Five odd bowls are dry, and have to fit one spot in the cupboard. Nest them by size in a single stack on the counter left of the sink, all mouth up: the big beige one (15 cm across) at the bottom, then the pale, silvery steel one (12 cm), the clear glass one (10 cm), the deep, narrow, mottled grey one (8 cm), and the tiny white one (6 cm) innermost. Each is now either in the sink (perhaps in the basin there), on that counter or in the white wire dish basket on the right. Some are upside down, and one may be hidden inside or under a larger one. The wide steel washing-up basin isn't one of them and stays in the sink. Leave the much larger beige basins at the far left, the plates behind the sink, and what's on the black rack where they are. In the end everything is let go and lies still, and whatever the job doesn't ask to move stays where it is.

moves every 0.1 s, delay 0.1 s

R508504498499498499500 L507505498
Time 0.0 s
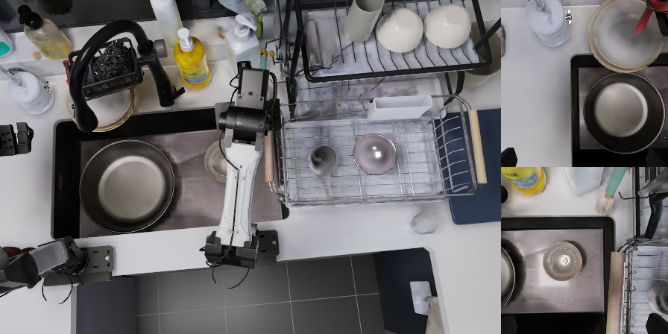C575 R494743344496591542600501507095 L359738334495588548600503505095

R516507495498497497500 L513509497499501499500
R529513491495494495491 L525518494499502498490
R536517487494490493491 L534521492501501498490
R546522483492486491486 L545528489501501497485
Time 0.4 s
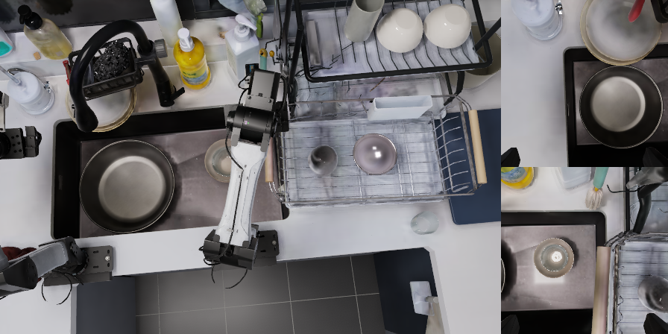C575 R501745342500592539600497507089 L364744333498590544600502501088

R551528480490483490490 L551531489502500496490
R556530480489480489485 L554535491502499495484
R557530480488478489490 L555538493501497495489
R558530482489477489486 L555539496501495494484
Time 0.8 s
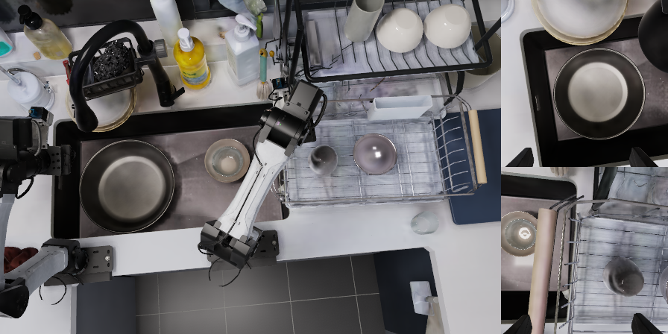C575 R520753335506595529598489515071 L383757326505591540600499491068

R560529482489476488490 L555539498502494494489
R561530481489476487484 L554539500502492493483
R563530481488477486489 L556539501502492493488
R559531483489479487485 L557541505500492492482
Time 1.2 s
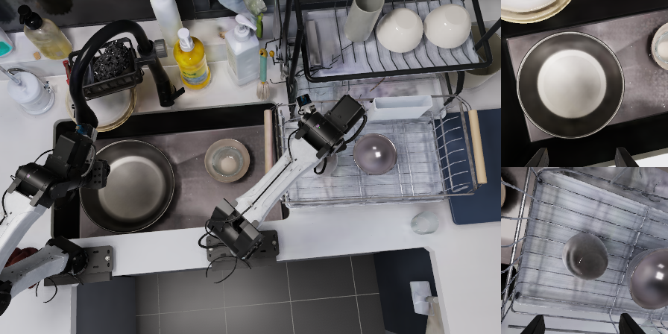C575 R540762328512597520593482533052 L402772321509593536599495487047

R556531485490480488490 L558544506499492492488
R546533489492483491495 L559545508499491491484
R538533493493486492500 L560545509498492490490
R524529498495490495500 L560547514497491490494
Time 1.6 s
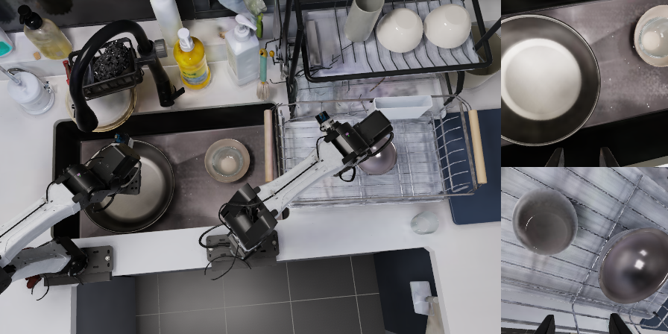C575 R558772323519597513585477548041 L420788319512594531599491488025

R515525501497493497500 L560548516496491489500
R508515501498496498500 L559551521493490488500
R504508499 L559549526492489487500
R501505498 L557547537490487486500
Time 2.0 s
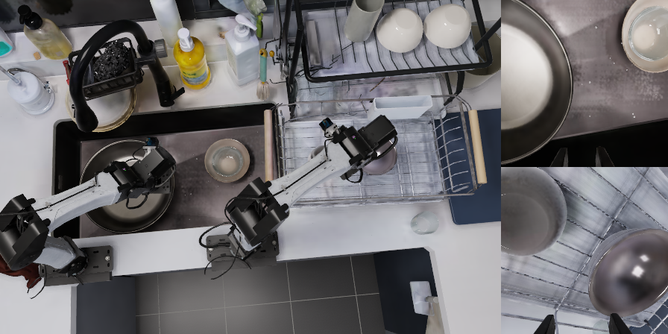C575 R563779324523597512580474554041 L436807322513596523599487496022

R499504497 L554545543489486485500
R498505496498499503500 L547546544488485486500
R497505496498499503500 L540547541487486488500
R497505496498499503500 L533545530488489490500
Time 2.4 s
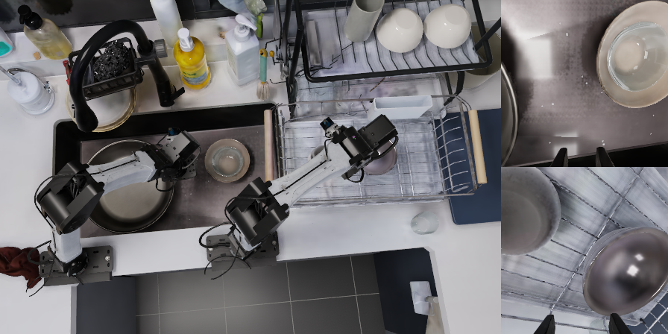C575 R564779324524596512580473554041 L451824334520597513597478511022

R497505496498499503500 L528542522490491492500
R497505496498499503500 L520533511493494494500
R497505496498500503500 L514526506495495496500
R497505496498500503500 L508515503497497498500
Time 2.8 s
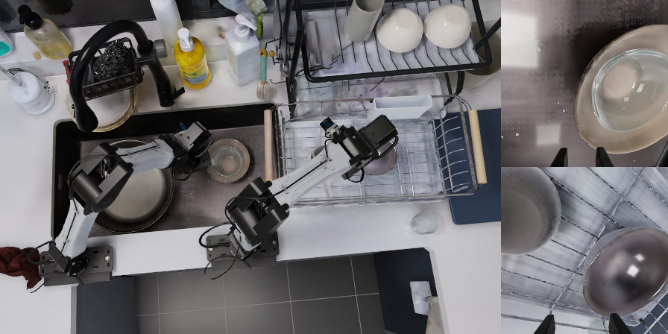C575 R564779324524596512579473555041 L459838341525597507594474520022

R496505496498500503500 L505508503498497498500
R497505496498500503500 L504503502
R497505496499500503500 L502503501
R497505496499500503500 L501504501
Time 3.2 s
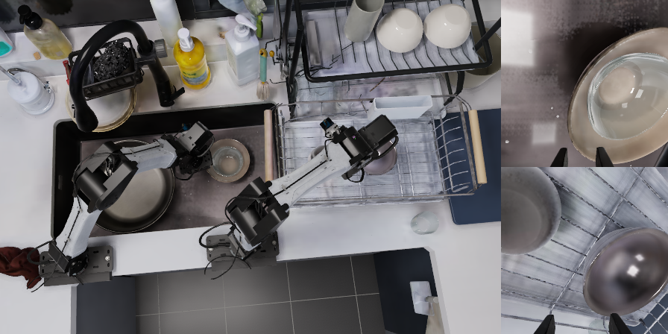C575 R564779324524596512579473555041 L460840341527596507594472522022

R496505496498500503500 L500504500
R496505496498500503500 L500504500
R495505496498500503500 L500504500
R495505496498500504500 L500504500
R495505496498500504500 L500504500
R495505496498500503500 L500504500
R495505496498500503500 L499504500
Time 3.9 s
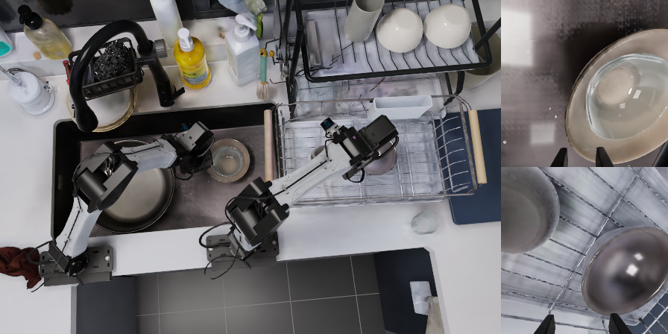C575 R564779324525596512579473554041 L461840342527596507593472522022

R495505496498500504500 L499504499
R495505496498499503500 L499504500
R495505496498499503500 L499504500
R495505496498500503500 L499504499
R495505496498500503500 L498504499
R496505496498500503500 L498504499
R496505496498500503500 L498504499
R495505496498500503500 L498504499
R495505496498500503500 L498504499
R496505496498500503500 L498504499
R495505496498499503500 L499502500
R495505496498499503500
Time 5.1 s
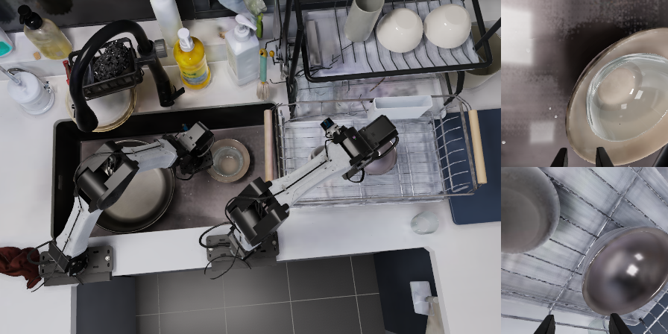C575 R564779324525596512579473554041 L461841341527596506593472523022

R495505496498500503500
R496505496498500503500
R496505496498500503500
R496505496498500503500
R496505496498500503500
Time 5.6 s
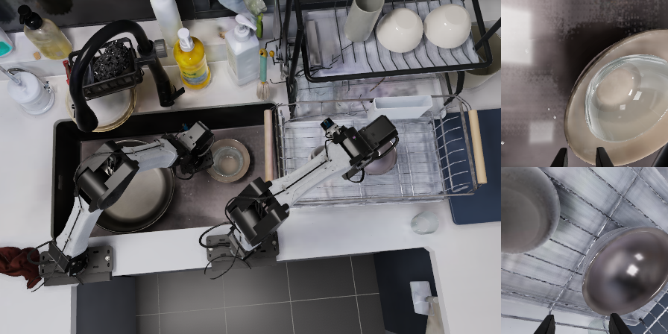C575 R564779324525596512579473555041 L461841342527596506593472524022

R496505496498500503500
R496504496498500503500
R496504497499500503500
R497503497
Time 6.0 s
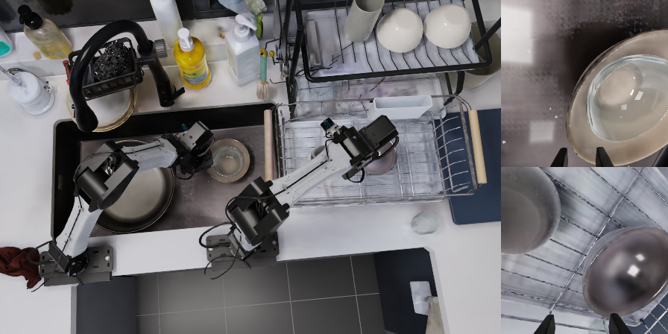C575 R564779324524596512579473555041 L461841342527596506593472524022

R497502498
R497502498
R497501499
R497501499
R500505499 L503504502
R503510499 L506508505
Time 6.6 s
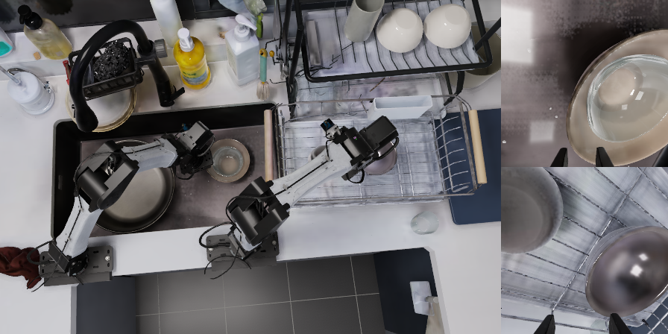C575 R564780323524596512580474554041 L461841342527596506593472524022

R508517500 L509514507
R511521502 L510517508
R511522504 L509518505
R509520506 L508518503
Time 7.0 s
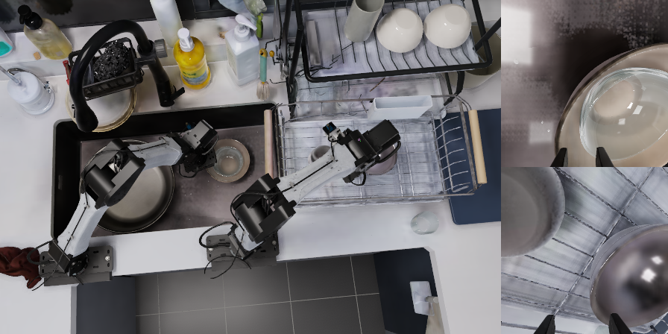C575 R565785322521597510581477554041 L463845344527596506593473524022

R507517507 L507515501
R507514507 L507514500
R507511507 L505512499
R506510506 L503512498
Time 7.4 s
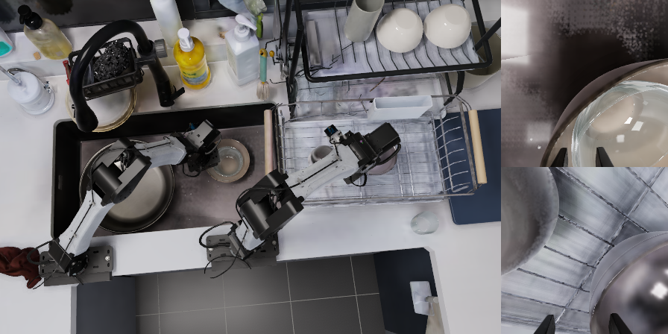C575 R567791323522597509581477555041 L465850346528596505593471525022

R504506505 L500510497
R502504503 L499508496
R501501503 L498506495
R500501502 L498506495
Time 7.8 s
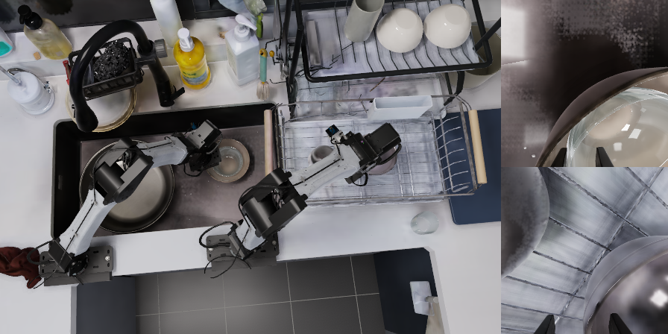C575 R569793324523597510580476554041 L466851346529595506592470525022

R499501502 L498506495
R499501502 L498506495
R499501502 L498505495
R499501502 L498505495
R499501501 L497505495
L497505495
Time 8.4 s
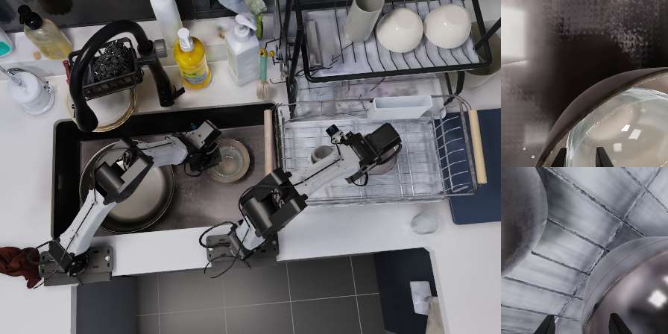C575 R569793324522597511580475555041 L466851346529595506592470525022

L497505495
L497505495
L497505495
L497505495
L497504496
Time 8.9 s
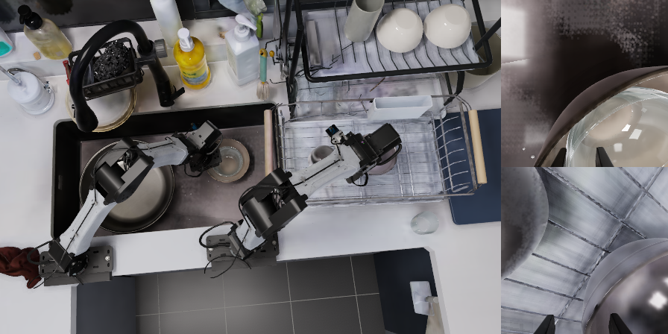C575 R568793324522597511580475555041 L467851346529596506592470524022

L496503497
L496502498
L496502498
L496502498
L496502498
L496502498
L496502498
L496502498
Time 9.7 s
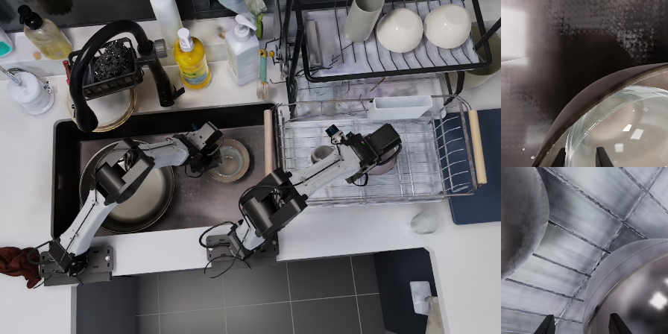C575 R568793324522597511580476555041 L467852346529596506593471524022

L497502499
hold
hold
hold
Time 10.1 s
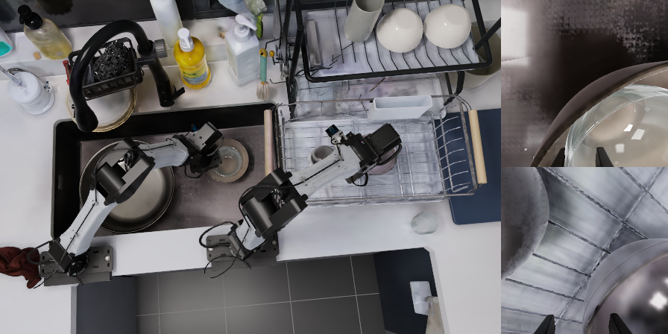C575 R568793324522597511580476555041 L466852345528596506593471524022

L498500499500500501495
L497501499500500501495
L496501499500500500491
L495501499500500500494
R500500500499500500460 L497500499500500500486
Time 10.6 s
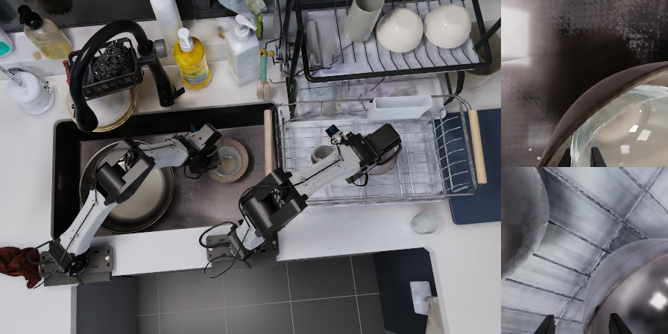C575 R568793324522597511580476555041 L465853345527596506593472524013

R500500500499500500460 L500498500501501499489
R500500500500500500481 L501496501501501499495
L501496501501501499495
L501497501500501499495
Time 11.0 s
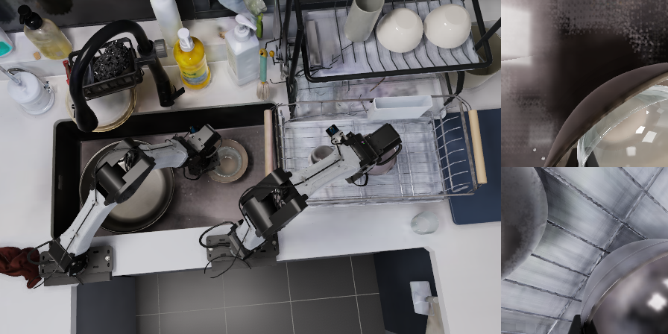C575 R569793324522597512580475555003 L465854344527596506593473524006

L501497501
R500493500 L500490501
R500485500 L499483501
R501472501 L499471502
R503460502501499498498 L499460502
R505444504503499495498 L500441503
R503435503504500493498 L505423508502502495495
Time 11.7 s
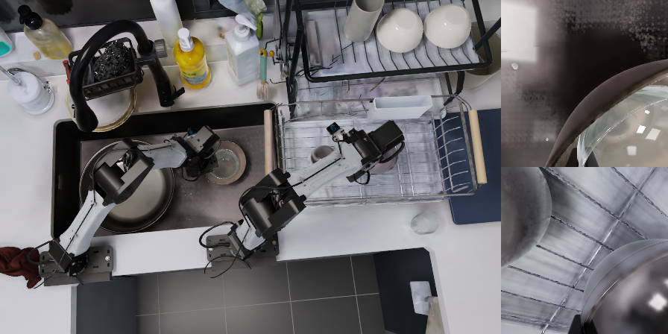C575 R569787324521597511580477555003 L461852341523597502594478525006

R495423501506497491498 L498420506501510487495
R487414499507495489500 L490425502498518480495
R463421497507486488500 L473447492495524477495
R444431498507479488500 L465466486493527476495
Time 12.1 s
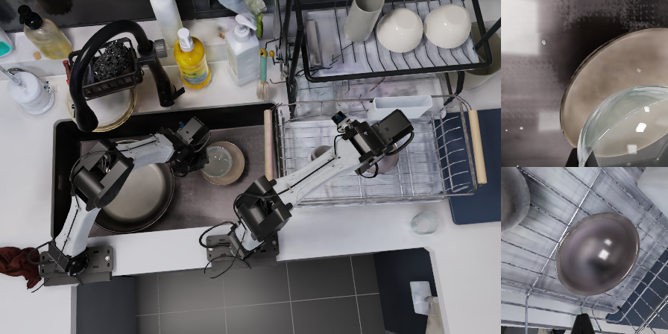C575 R570767325530594517576466555000 L455837340527596497595475520006

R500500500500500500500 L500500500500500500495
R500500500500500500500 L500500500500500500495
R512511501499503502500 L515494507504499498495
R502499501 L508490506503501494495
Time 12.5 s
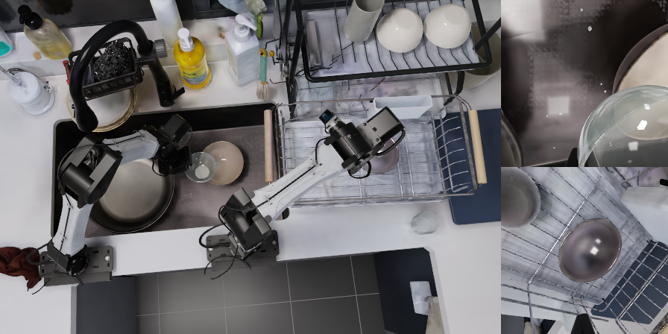C575 R565761325531593521571463560000 L446839336526596488596476517006

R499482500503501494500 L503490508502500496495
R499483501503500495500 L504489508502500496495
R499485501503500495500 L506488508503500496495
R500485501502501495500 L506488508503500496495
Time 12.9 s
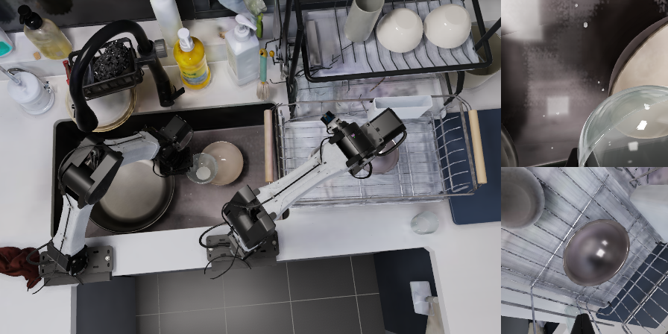C575 R565762325530593520571464560000 L446839336527596487595475517006

R499486502502500495500 L506488508503500496495
R502493500501502497514 L505481508503500495495
R504500498500504498512 L505474508502500495495
R508513497499507501532 L504460508502500496495
R510525496497509504523 L504447509503500496495
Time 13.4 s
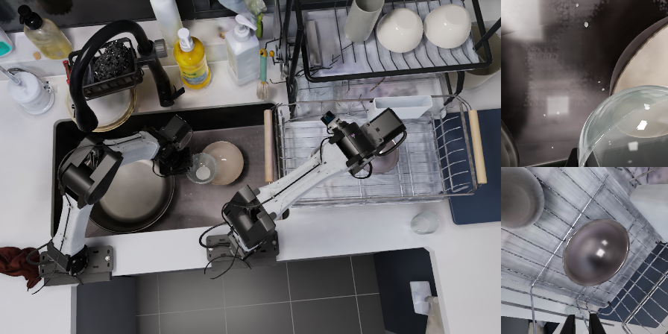C575 R565763325530593520572465560017 L446838336527596487595476517006

R513534498497508504520 L500438510504500495495
R515537499497508503508 L498432513506500494495
R514533502499506500505 L484439513509498493495
R516528506500504498500 L470450509511497494495
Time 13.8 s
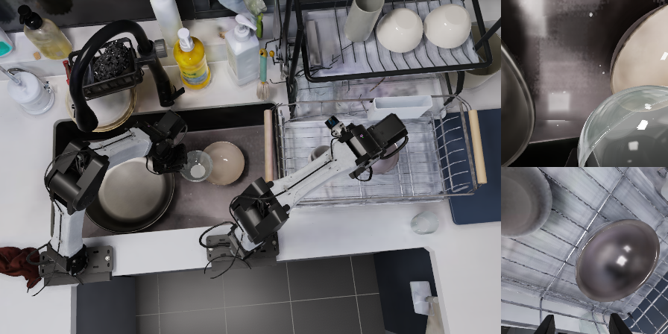C575 R567775324523596514578473557041 L442827336526596487595477519006

R516523507501503496500 L456464503511496495495
R516520507501503496500 L452473502512496496495
R513517506501503496500 L456477506514497495495
R513515506501503496500 L462476511516498494495
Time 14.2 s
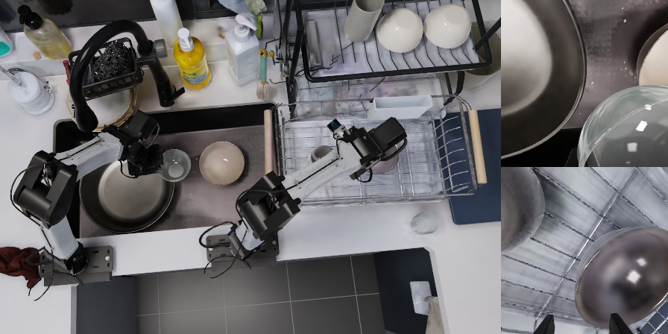C575 R569784325523596513578474556041 L425820332525596492594478526006

R511512504501502497500 L474476515516500493495
R510510504501502497500 L482477517515501494495
R507505503501502497500 L495480517513503494495
R506501502501502497500 L503482516511503495495
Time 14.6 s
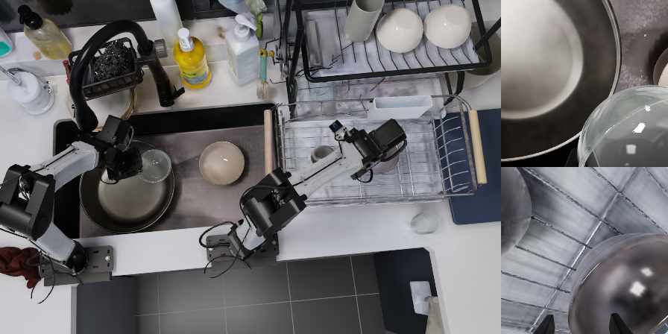C575 R571789326524596514578472556041 L413818331526597499593475529006

R505498501 L508483516509503495495
R504498500 L509483515509503495495
R503498500 L509483515509503494495
R502498499 L509483515509503494495
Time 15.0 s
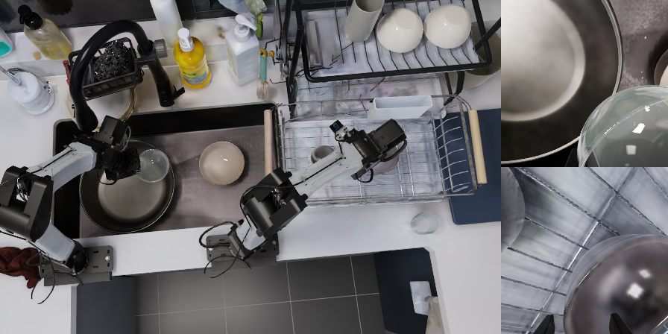C575 R572789327525596514578471555041 L412818332526597500593475528006

R502498499 L509483515509502494495
R502498499 L509483514508502495495
R503497499 L508483514508502495495
R503497500 L508483514508502495495
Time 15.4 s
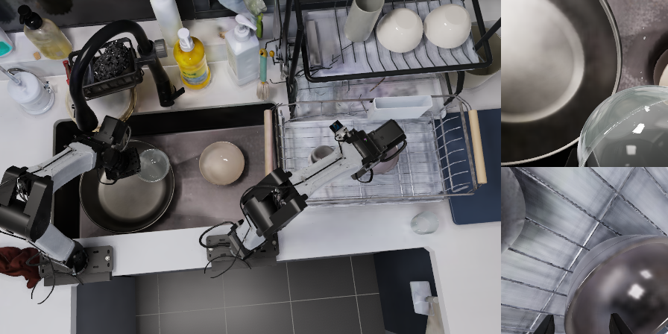C575 R572789327525596514578471555041 L412818332526597501593475527006

R503497500 L508483514508502495495
R502497500 L508483514508502495495
R502497500 L508483514508502495495
R502497500 L508485513507502495495
R502497500 L507488511506501495495
R502497500 L506493508503501496495
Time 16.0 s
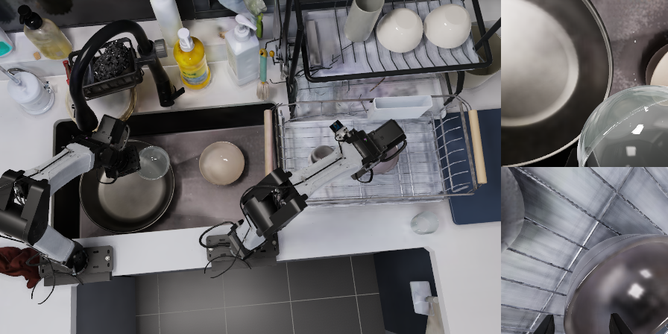C575 R572789326525596514578471555041 L413815334528596505593472525006

R502497500 L505495506502500497495
R502497500 L504495505502500497495
R501497501 L504496505502500498495
R501498501 L504496505
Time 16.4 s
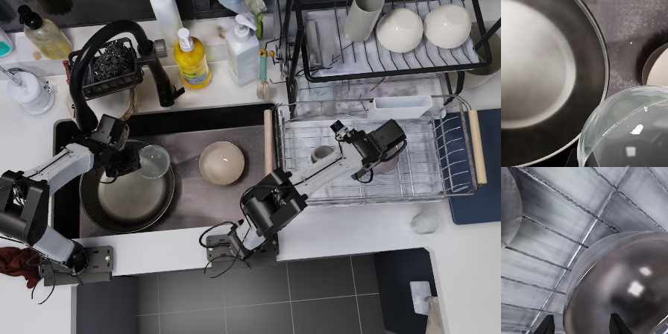C575 R572789326526596513579471554041 L413815334529596506592471524006

R501498501 L504496505
R501498501 L504496505
R500498501 L504496505
R500498501 L504496505
R500498501 L504496504
R500498501 L503496503
